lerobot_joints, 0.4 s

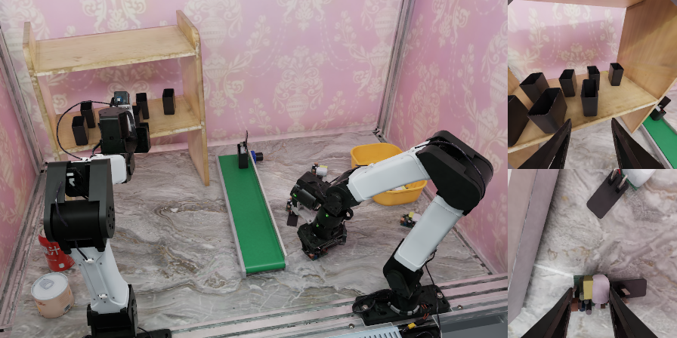R joints 43 75 33 -30 10 21, 199 -163 21, 33 7 -94, 33 -94 5, 50. L joints -5 83 52 19 2 1, 460 254 260, 97 -13 -19, -13 -99 -1, 56. Camera -587 152 852, 80 -16 -58, -20 -98 0
{"right_j1.pos": 43.1, "right_j2.pos": 75.0, "right_j3.pos": 32.6, "right_j4.pos": -30.4, "right_j5.pos": 10.0, "right_j6.pos": 21.0, "right_grip.pos": 53, "left_j1.pos": -5.1, "left_j2.pos": 82.6, "left_j3.pos": 52.4, "left_j4.pos": 19.3, "left_j5.pos": 2.0, "left_j6.pos": 1.1, "left_grip.pos": 59}

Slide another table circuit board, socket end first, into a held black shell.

{"right_j1.pos": 43.1, "right_j2.pos": 75.0, "right_j3.pos": 32.6, "right_j4.pos": -30.4, "right_j5.pos": 10.0, "right_j6.pos": 21.0, "right_grip.pos": 68, "left_j1.pos": -6.0, "left_j2.pos": 85.4, "left_j3.pos": 54.4, "left_j4.pos": 19.7, "left_j5.pos": 0.3, "left_j6.pos": 0.3, "left_grip.pos": 59}
